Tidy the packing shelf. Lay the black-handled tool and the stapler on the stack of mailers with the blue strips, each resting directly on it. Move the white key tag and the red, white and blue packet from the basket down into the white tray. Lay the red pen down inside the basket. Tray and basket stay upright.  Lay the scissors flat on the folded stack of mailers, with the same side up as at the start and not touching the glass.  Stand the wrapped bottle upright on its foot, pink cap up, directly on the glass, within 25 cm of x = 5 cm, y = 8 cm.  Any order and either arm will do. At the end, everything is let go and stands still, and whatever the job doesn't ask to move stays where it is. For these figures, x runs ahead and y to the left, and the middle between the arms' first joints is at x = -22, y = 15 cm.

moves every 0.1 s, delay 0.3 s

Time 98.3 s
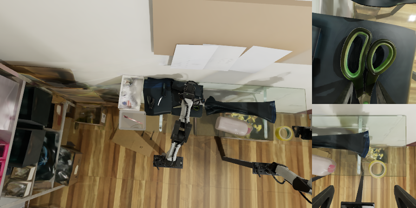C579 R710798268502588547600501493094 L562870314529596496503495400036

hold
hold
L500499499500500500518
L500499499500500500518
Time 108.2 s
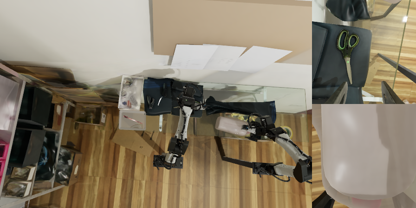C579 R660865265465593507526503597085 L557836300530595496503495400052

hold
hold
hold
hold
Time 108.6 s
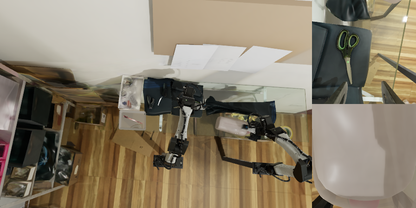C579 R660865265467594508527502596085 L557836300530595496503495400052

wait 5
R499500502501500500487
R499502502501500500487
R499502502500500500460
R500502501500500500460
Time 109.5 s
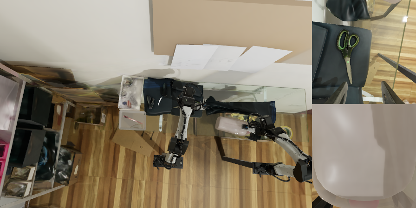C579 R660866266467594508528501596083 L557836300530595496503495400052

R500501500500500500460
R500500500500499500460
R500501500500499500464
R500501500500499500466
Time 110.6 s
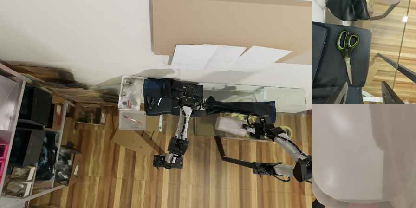C579 R660866266468594508528501596035 L557836300530595496503495400052

R486422508504501506490
R477416509505502510490
R479432506505502511490
R476430505505504512490
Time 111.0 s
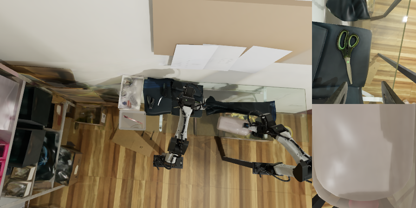C579 R662857267474597504528503596035 L557836300530595496503495400052

R472429506505505513490
R465419509506506515490
R468434509506505515490
R467437509506507516490
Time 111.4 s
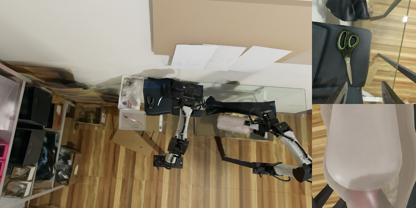C579 R658845269474597505528502596035 L557836300530595496503495400052

R464436508504508516490
R459423512507508519490
R464431510509506519490
R466427509510506520490
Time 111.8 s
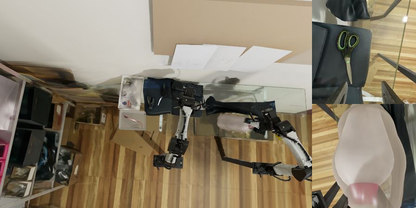C579 R651831272472596508533502594035 L557836300530595496503495400052

R474437505509504518490
R477442506510503518490
R480447504512501518490
R481449505513500518490
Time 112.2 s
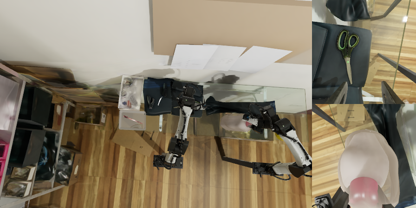C579 R645823274471595509539503592036 L557836300530595496503495400052

R479448507514499519490
R479448508515498519490
R479449508514498519490
R481455505513497517490
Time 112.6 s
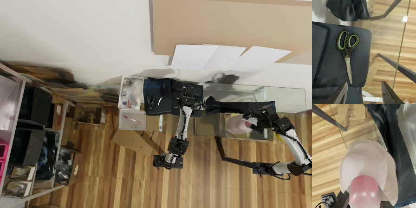C579 R644821274472596507543506590035 L557836300530595496503495400052

R484463502511497515490
R489472500508498512490
R492479500506498508490
R494488502504499505490
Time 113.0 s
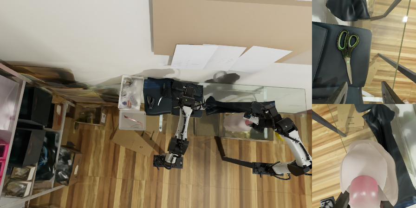C579 R642815276465593512542504591035 L557836300530595496503495400052

R496495505503500503490
R498499506
R498500505
R498500505
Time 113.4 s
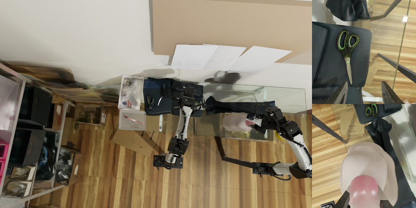C579 R640809275458589516541503591035 L557836300530595496503495400052

R498500504
R499501503
R500502501
R501502500
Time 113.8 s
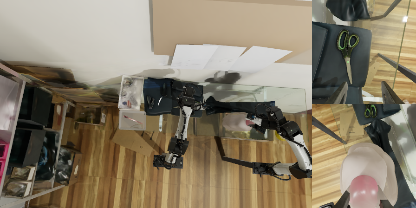C579 R639809275457589517541502591035 L557836300530595496503495400052

R501503499
R501503499
R501503499
R501503499
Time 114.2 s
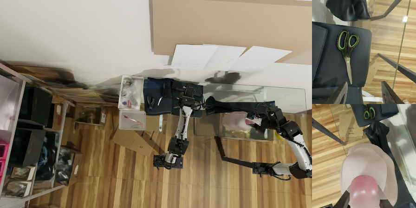C579 R639808276457588519541501591035 L557836300530595496503495400052

R501503499
R501503499
R501503499
R504506500496505493490
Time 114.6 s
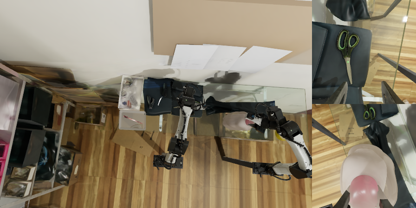C579 R639808276457588519541501591035 L557836300530595496503495400052

R508509501493510488490
R511513501490515482490
R515518503488518477490
R516531505488516478490
R519541504489513480490
R521542501490511482490
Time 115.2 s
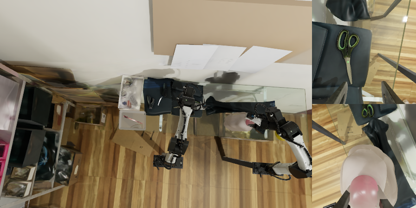C579 R639807275461590519547502588035 L557836300530595496503495400052

R521543500492508483490
R519538500494506485490
R517531502496505487490
R515524502498504488490
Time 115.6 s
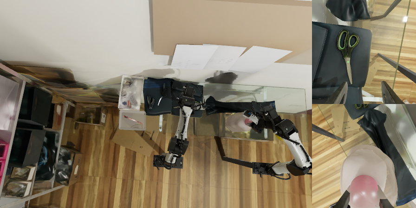C579 R639812276469594516556504583035 L557836300530595496503495400052

R515520502499503489490
R517520500499503489490
R518520498498503488490
R520517495497503488490
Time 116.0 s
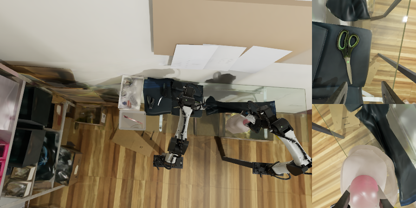C579 R639819277472595514558505581035 L557836300530595496503495400052

R521512494497503488490
R520509494498503488490
R520509494498503488490
R521509494498503488490
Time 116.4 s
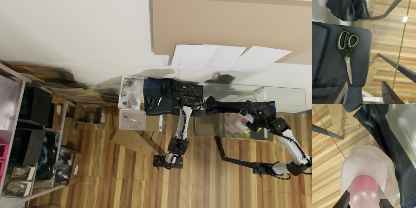C579 R639822278472595514558505581035 L557836300530595496503495400052

R521509494498503488490
R520509494498502488490
R519509494497502489490
R517508494497502490490
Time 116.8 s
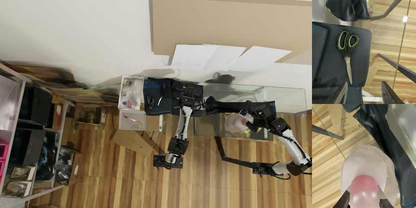C579 R639822278472595515559505581035 L557836300530595496503495400052

R515508493496501491490
R514508492496501492490
R512508492496501492490
R511507493496500493490
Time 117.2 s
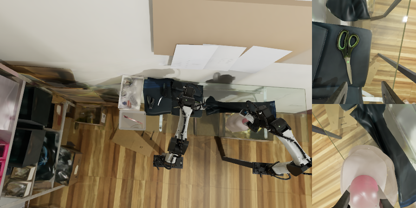C579 R640822278475595516560502580035 L557836300530595496503495400052

R509507494496500494490
R507507495497500495490
R505506497497500496490
R504506497498500497490
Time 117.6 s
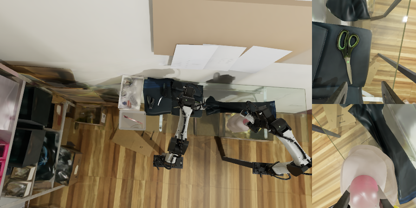C579 R642822277477596516561501579035 L557836300530595496503495400053

R503505498498500497490
R502505499
R502505499
R502505499
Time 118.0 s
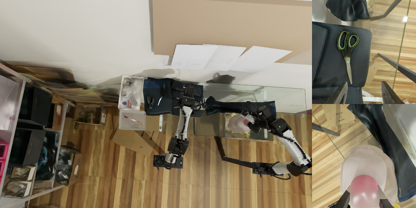C579 R643822277479597515561501579035 L557836300530595496503495400053

R502505499
R502504499
R502504499
R502504499
R502504499
R502504499
R501504499
R501504499
R501504499499500499540
R501504499498500499540
R500504499498499500540
R493502501499499504522
R490501503500499505516
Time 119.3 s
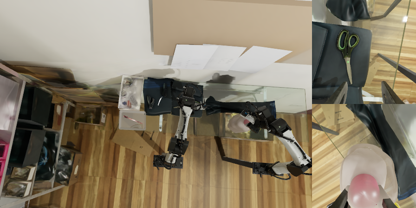C579 R644823276482597515561499579057 L557836300530595496503495400053

R490501503500499505506
R492501503500500504500
R492501503499500504500
R492501502500500504500
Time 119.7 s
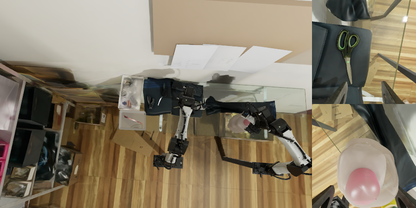C579 R646823276485598514561498579093 L557836300530595496503495400053

R493491503501500504500
R495482503503500504500
R499461502506500505500
R503446498507500506500
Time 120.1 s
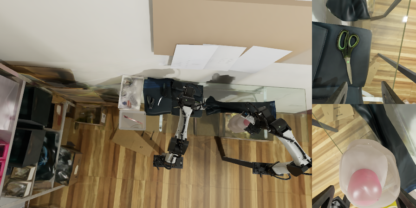C579 R645823275483598514561499579093 L557836300530595496503495400053

R519443484506500505500
R536449470504500503500
R535469469
R524479475
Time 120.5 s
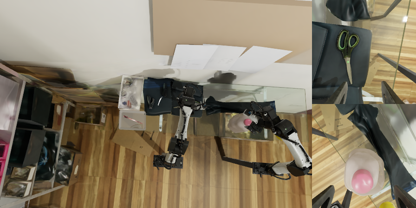C579 R642810278475594524560496580093 L557836300530595496503495400053

R510490484
R505497490
R505498492
R505497493
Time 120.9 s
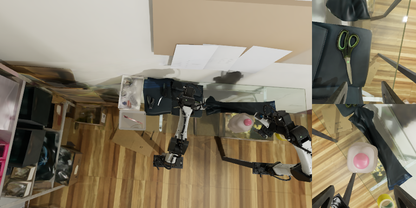C579 R650801273474593527561495579093 L557836300530595496503495400053

R504497494
R503496496
R502496498
R502497499
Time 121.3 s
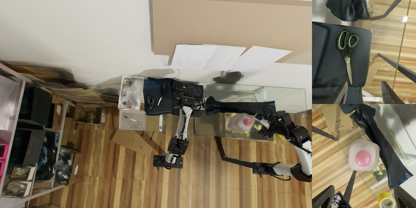C579 R650801271474593525561496579093 L557836300530595496503495400053

R501497499
R501498500
hold
hold
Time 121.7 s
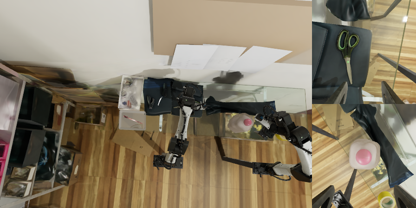C579 R651800271475594524560496580093 L557836300530595496503495400053

hold
hold
hold
hold
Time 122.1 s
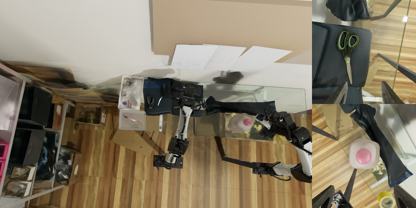C579 R651800270474593525561495579093 L557836300530595496503495400053

hold
hold
hold
hold
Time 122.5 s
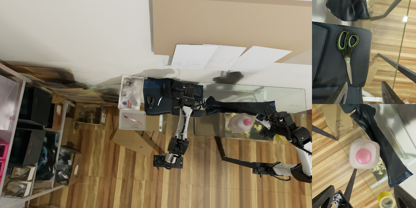C579 R651800270474593525561495579093 L557836300530595496503495400053

hold
hold
hold
hold
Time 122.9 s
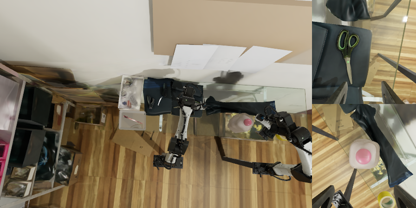C579 R651800270474593525561495579093 L557836300530595496503495400053

done
